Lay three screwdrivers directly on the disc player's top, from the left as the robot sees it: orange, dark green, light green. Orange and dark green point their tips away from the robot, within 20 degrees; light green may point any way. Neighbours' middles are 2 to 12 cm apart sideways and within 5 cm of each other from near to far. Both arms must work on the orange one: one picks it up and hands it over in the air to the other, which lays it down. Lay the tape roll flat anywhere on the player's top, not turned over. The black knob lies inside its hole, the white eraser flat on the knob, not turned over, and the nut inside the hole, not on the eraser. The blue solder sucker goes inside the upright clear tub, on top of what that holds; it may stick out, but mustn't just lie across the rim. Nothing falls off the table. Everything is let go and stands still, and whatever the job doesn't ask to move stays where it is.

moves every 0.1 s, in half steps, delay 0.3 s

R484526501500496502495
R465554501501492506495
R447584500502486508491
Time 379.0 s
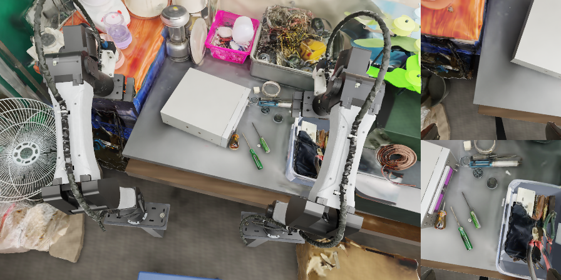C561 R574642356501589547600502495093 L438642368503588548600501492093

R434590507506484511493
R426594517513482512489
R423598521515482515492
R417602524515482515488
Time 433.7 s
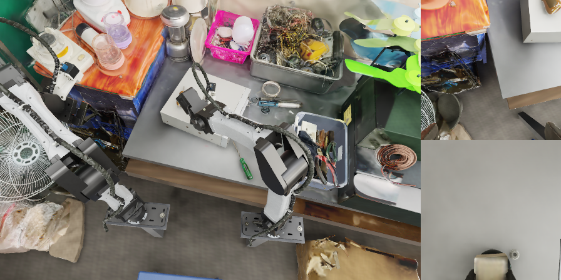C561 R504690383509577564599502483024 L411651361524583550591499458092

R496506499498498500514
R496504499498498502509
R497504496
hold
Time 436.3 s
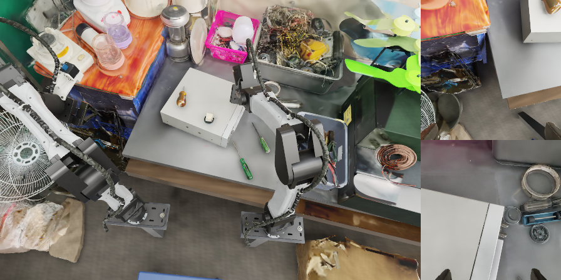C561 R541687405511576565599500483069 L411651361524583550591499458092

R600486617526484497508
R589504609526484497510
R578528599524486497506
R544542569520486496500
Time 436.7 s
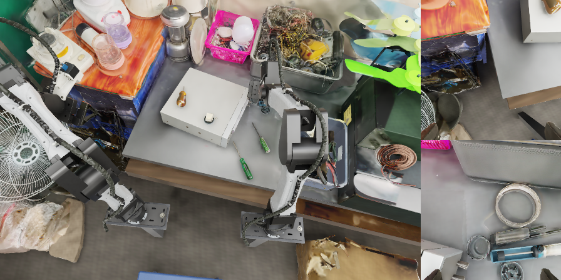C561 R561695418509575566599500486085 L411651361524583550591499458092

R518542549516488497500
R501506536518492497500
R498484529518494499500
R498478523514496497500
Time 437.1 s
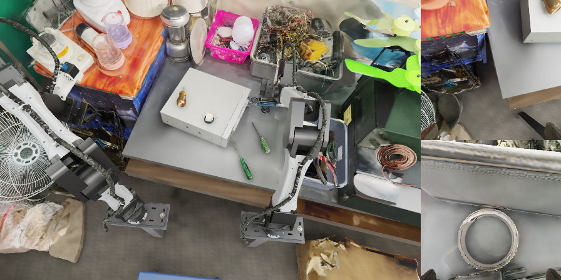C561 R574705428507572569599501489092 L411651361524583550591499458092

R500480518510498498500
R499484515508498498500
R499486515508500498500
R498486513506500499500
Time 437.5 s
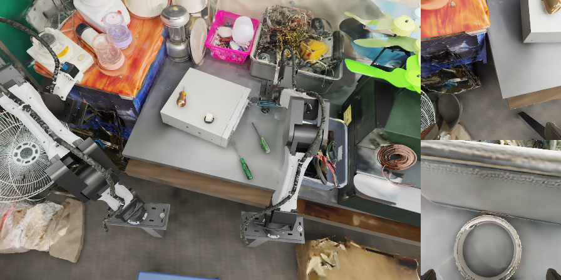C561 R574706430505569572600501492092 L411651361524583550591499458092

R500490510
R500494508
R499494506
R501494506
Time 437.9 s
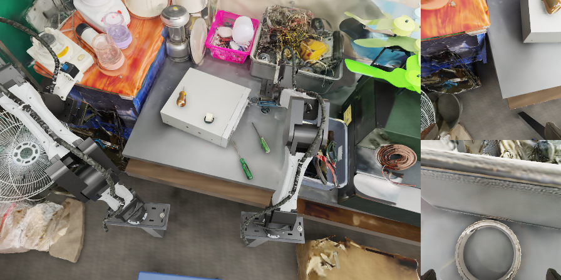C561 R574705431505567574600500492092 L411651361524583550591499458092

R501496504
hold
hold
hold
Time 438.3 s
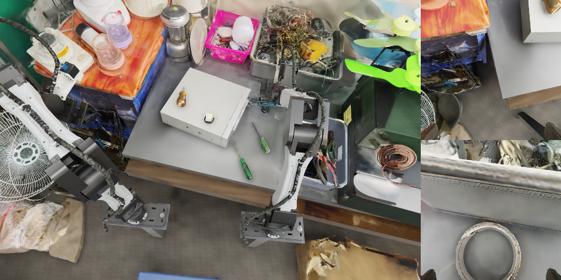C561 R574704432506567574600500492092 L411651361524583550591499458092

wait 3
R496518511504500499500
R492534524510500500500
R492546524510500500500
R496546519510500500500
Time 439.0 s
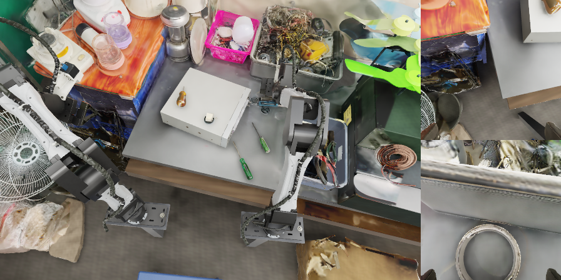C561 R574705432506566575600500492092 L411651361524583550591499458092

R500530510508502500500
R503520506508502498500
R502516500
R501522494
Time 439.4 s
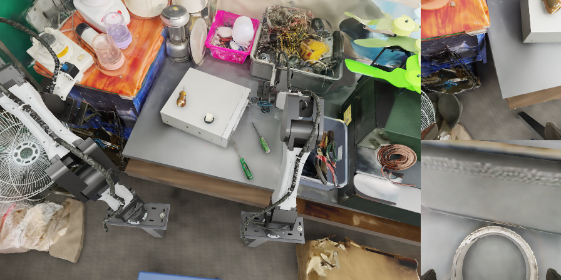C561 R573713436505564577600500493092 L411651361524583550591499458092

R502524489
R502526489
R502524489
R502524487
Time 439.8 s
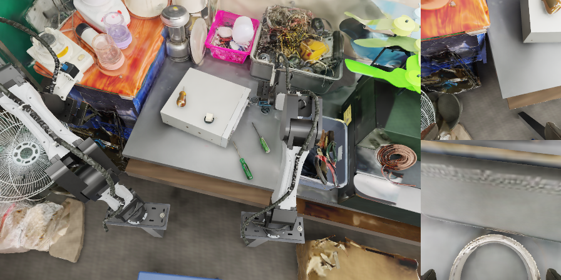C561 R573713437505561579600500493092 L411651361524583550591499458092

R502520487
R502518487
R502518487496502501495
R502518487496502501495
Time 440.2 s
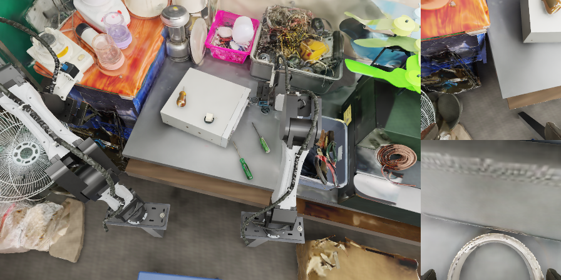C561 R573714437505561579600500493092 L411651361524583550591499458092

R502518487496502501492
R502516489496502501492
R503510493498502500492
R502504498500502500492
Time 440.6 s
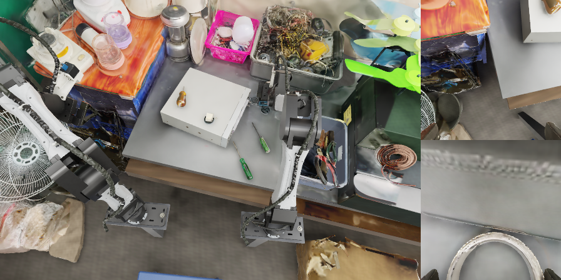C561 R573715437505561579600500493087 L411651361524583550591499458092

R502500500500500500492
R500498500500500502492
R500498500500500502492
R500500500500500500492
